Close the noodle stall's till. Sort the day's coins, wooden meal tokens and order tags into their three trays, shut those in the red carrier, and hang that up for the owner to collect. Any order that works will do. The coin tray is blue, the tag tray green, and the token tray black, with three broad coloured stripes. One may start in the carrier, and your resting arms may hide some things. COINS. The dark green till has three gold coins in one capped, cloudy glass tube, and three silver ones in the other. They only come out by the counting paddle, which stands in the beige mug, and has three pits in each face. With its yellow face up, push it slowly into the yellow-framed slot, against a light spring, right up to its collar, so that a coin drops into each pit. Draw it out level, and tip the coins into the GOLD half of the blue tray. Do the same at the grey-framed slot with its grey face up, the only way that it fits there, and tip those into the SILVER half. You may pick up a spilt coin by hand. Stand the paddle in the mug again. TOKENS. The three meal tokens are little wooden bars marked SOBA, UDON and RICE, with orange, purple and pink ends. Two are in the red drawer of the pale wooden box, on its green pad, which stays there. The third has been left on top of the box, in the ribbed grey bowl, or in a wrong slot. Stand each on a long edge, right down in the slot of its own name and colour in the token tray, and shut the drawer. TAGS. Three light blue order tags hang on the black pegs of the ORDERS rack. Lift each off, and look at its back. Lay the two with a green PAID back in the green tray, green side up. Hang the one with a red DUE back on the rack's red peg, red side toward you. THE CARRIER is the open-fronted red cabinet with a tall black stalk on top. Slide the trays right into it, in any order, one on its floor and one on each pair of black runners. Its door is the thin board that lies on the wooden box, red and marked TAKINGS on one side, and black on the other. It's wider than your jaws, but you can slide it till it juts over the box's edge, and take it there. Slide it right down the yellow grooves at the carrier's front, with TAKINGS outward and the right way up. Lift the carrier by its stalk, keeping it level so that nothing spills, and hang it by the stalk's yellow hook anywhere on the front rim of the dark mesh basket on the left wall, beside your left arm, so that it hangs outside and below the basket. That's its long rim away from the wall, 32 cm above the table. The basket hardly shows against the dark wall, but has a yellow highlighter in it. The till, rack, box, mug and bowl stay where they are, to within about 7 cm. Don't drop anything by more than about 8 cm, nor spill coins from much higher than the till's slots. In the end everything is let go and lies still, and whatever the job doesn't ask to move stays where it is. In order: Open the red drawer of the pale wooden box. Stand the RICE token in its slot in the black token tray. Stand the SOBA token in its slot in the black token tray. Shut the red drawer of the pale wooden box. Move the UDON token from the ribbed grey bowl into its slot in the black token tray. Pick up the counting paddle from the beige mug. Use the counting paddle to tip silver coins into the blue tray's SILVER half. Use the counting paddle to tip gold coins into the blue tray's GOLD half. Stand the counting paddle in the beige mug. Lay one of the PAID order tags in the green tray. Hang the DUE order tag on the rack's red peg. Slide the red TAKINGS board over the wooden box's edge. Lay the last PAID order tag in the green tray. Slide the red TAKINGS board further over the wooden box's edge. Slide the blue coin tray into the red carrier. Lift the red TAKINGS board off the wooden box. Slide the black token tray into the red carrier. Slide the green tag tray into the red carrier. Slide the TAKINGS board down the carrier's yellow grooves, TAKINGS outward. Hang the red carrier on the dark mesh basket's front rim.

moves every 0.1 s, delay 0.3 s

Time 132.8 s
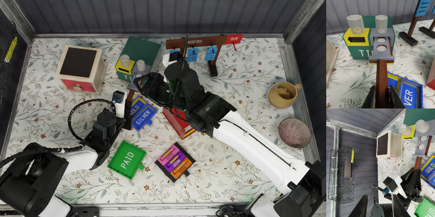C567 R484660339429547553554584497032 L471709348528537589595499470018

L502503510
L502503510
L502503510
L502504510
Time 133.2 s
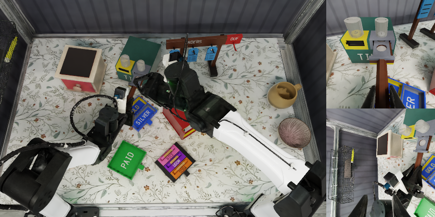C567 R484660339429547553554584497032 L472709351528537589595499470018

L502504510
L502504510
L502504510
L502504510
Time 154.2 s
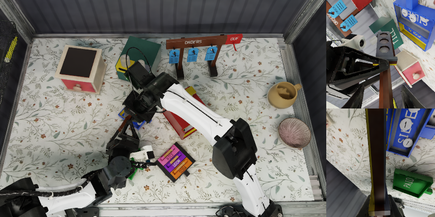C567 R473703329451587493578540452018 L471697321506515599443582491052

L497518490484519502500
L500518490483520503500
L504516490484520504500
L508522489484517505500
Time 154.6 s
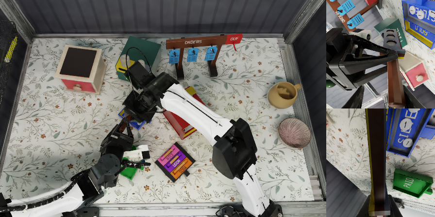C567 R473703329451587492578540452018 L468692321515517597447585493052

L510525490486513505500
L508522492485506494500
L504516495485498483500
L501511498480488464500
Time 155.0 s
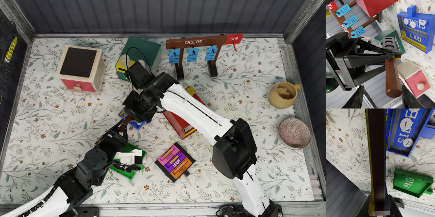C567 R473703329451587492578540452018 L468693319530527592446584493052

L500507499476481449500
L500505500473476438500
L500504500471474433500
L500504501470473430500
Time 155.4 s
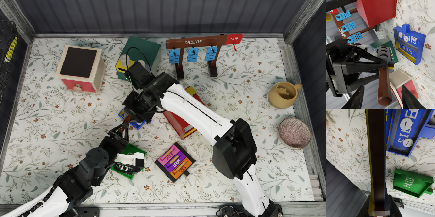C567 R473703329451587492578540452018 L469696317534533588457589484052

L500504501470472429500
L500504501469472428500
L500504501469472428500
L500504501469472428500
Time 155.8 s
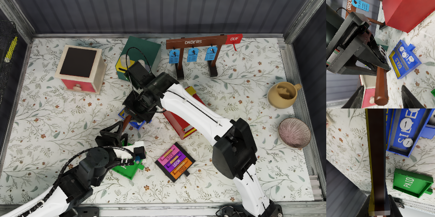C567 R473703329451587492578540452018 L470696317533534588528585456052

L499503501469472428500
L499503501469472428500
L499503501469471429500
L498503501469471429500
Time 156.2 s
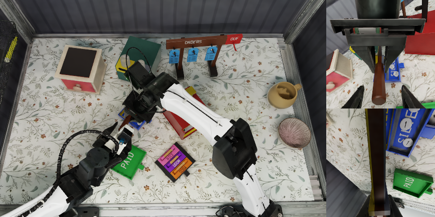C567 R473703329451587492578540452018 L470696317533535587583532455052

L498503501470471429500
L498504501473475439500
L498504501477479449500
L497501502484487467486
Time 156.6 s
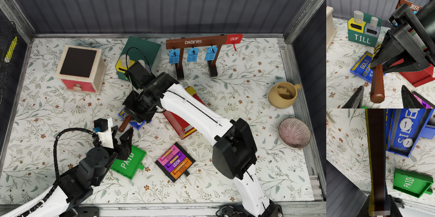C567 R473703329451587492578540452018 L471696317535536586590460481052

L496498504490494480486
L496498504491502490492
L499500504491509495500
L502506502488513498500
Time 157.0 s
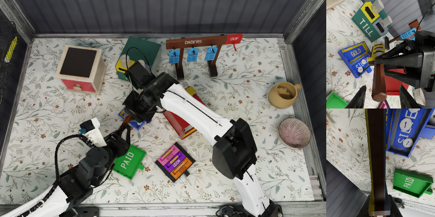C567 R473703329451587493578540452018 L470696317536537586562422507042

L506513499487516500500
L508517497486517502500
L509518496486518502500
L509515495486518501500
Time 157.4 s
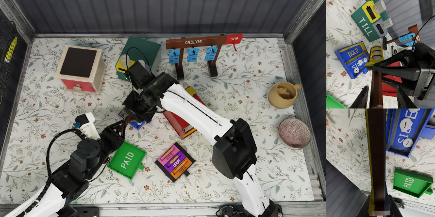C567 R473703329451587493578540452018 L468693320542539582555417511038

L509511494489516501500
L508509493491513501500
L506509493493509501500
L503508495495506502500
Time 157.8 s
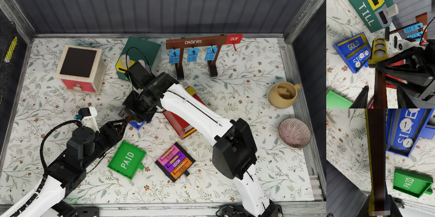C567 R473703329451587493578540452018 L469696321552547571556418513038

L501508497496504502500
L500506498497502502500
L499505499498501502500
L499504500
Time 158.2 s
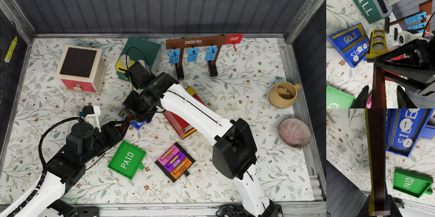C567 R473703329451587493578540452018 L471696320558549564556418513038

L499503500
L499502500
hold
hold
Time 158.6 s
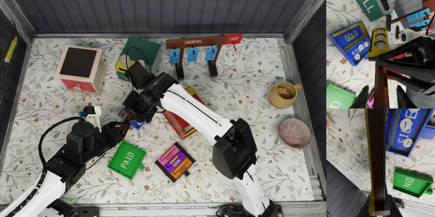C567 R473703329451587493578540452018 L471698320559551563557419513038

hold
L499498502
L497497503
L497496504499500499500
L497496503
L499497501
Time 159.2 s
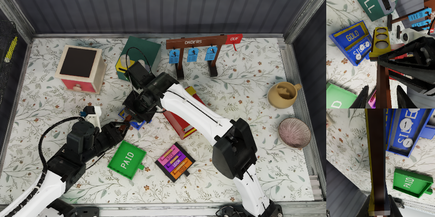C567 R473703329451587493578540452018 L471698320558552562557419514038

hold
hold
hold
hold
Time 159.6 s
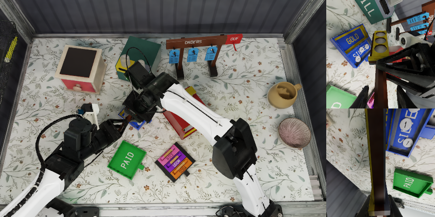C567 R473703329451587493578540452018 L470696321558552563557419514038

hold
hold
L501500501500499500470
L500500501500499500470
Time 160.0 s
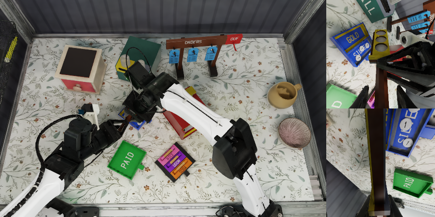C567 R473703329451587493578540452018 L470697321559552562557419515038

L500500501500499500485
L501499501501499499491
L501499501501500499491
L500499501501499499491
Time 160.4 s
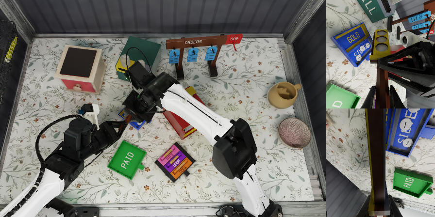C567 R473703329451587493578540452018 L470697321558553562557419515017

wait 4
R500500500500500500516
R500500500500500500516
R500500500500500500514
L500503499
L499505497
L499505497
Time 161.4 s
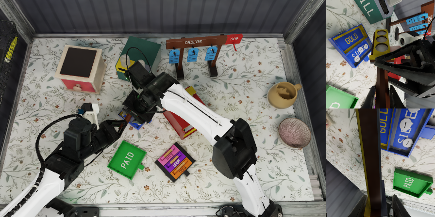C567 R473703329451587493578540452033 L470696321559551563556418514017

L500504497
L500503498
R507489503501500501500 L500503498
R514477506 L500503498
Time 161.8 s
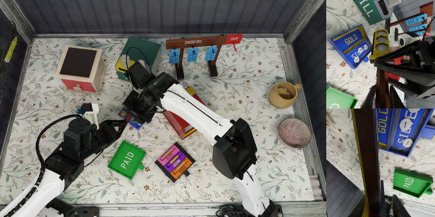C567 R473703329451587493578539452033 L470696321559550564555418514017

R521465504 L500503498
R525454501 L500502498
R522456499502500503500
R521459488501499502500 L498503499501500502490
R521465479499498500500 L495504500502500504490
R522470474497498498500 L493505501503499505490
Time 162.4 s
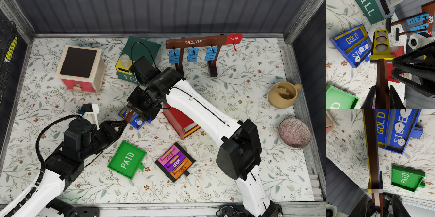C567 R478696330452587493578539452033 L470696321558551563556418515017

R525475469497499498500 L490502503508500508490
R527478466497499499500 L487499505513501512490
R521487473497499499500 L489496506512501510490
R512490481 L488495509515502513490
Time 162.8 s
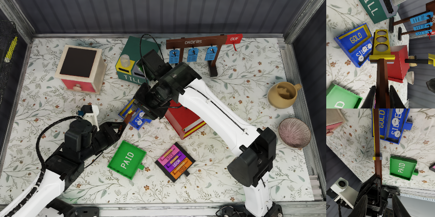C567 R483683325451587495578541452033 L469699320557553563558420515017

R505497487 L485498511517502516490
R503503490 L481503512519503520490
R502503493 L479506513519503522490
R501500496 L479504515520503522490
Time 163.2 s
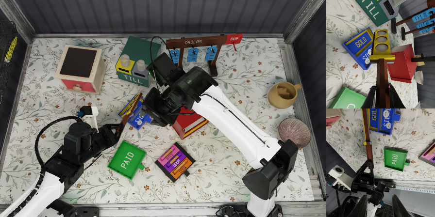C567 R490677318451587495578541453033 L466701320553554566567426507017

R501499496 L480503515521503523490
R501499496 L480501515522503523490
R501499497 L480499515522504523490
R501499497 L479496517523503523490
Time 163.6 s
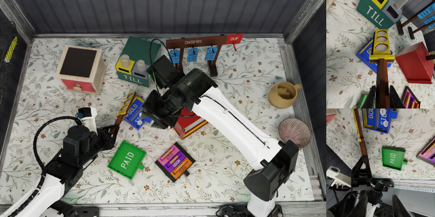C567 R490678317452587493579540453033 L461705321544555571581441495017

R500500498 L479495517523503522490
L480495516523504522490
L481494516524504522490
L484491516524505521490
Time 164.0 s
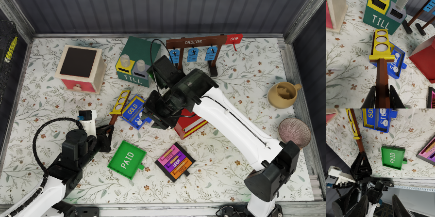C567 R490678316452587493579540453033 L455710323536552577591462483017

L486488517524505520490
L493481522521504514490
L499476524517503508490
L503473524514502504490
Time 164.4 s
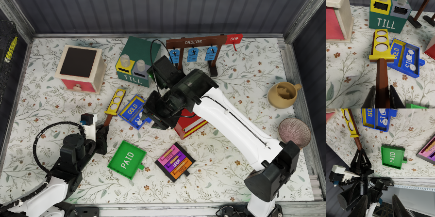C567 R490678316451587492579540453033 L450715325530548583595485474017

L503473524512501501490
L503474523511500500490
L502479519509500500490
L502483517507500500490
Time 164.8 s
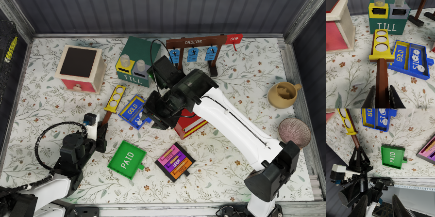C567 R490678316451587492578540452033 L449715328529544585595496470017

L502484518506500500490
L502486519506500499490
L501486516506500499490
L501486513506500499490
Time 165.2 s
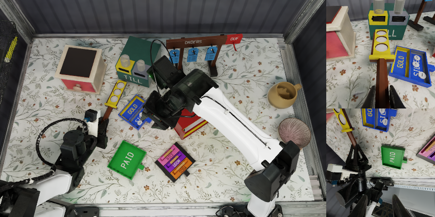C567 R490678316451587492578540452033 L450713331529541587595498469017

L500484511506499499490
L500484511506499499490
L500484511506499499490
L500484511506499499490
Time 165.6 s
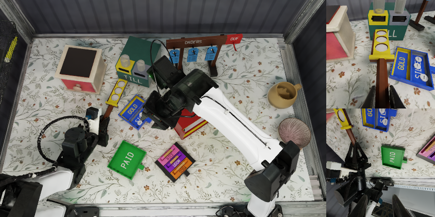C567 R490678316451587492578540452033 L450713333529541586595498469017

L500486509505500499490
L499491506504500500490
L499497502
hold
hold
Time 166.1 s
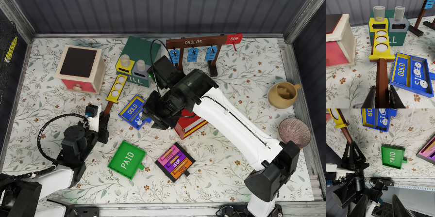C567 R490678316451587492578540452033 L451710335529537588595498469017

L500502499
L500502499
L499502500
L499502500
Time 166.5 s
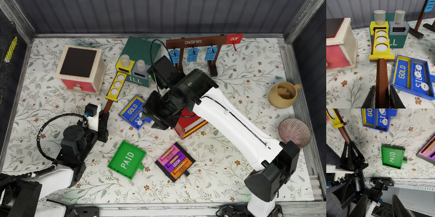C567 R490678316451587492578540452033 L451709336529536589595499469017

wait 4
L501500502
L502499505
L502499507499500501490
L502498509
L501500508
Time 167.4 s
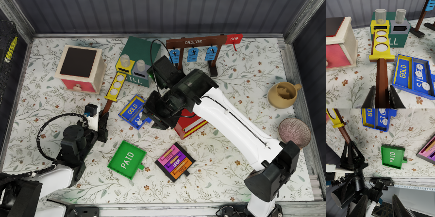C567 R490678316451587492578540452033 L450709336528536589595499470017

L501503506498500502490
L500505503497500502490
L500504501
L499504500
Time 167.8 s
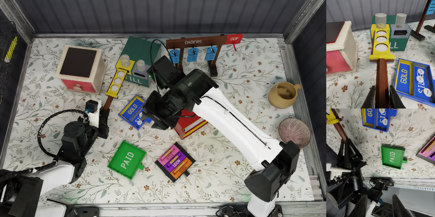C567 R490678316451587492578540452033 L451708339529535589595500470017

L499504500
L499503500
L500503500
L499502500
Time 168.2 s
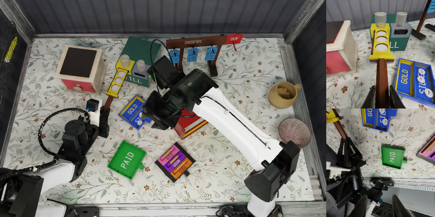C567 R490678316451587492578540452033 L451708340528536589595501469017

L499502500
hold
hold
hold
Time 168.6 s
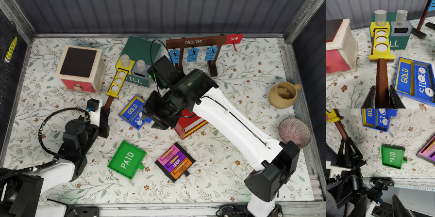C567 R490678316451587492578540452033 L451709340528538588595501469017

hold
L502498502
L504497504502500499490
L506496507
L508497507
L506494507502500498490
L508493506503501498490
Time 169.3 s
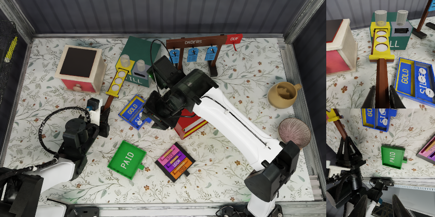C567 R490678316451587492578540452033 L451708340528538588595501469017

L508494505503501498490
L505495505502501498490
L502497504501500499490
L499499502
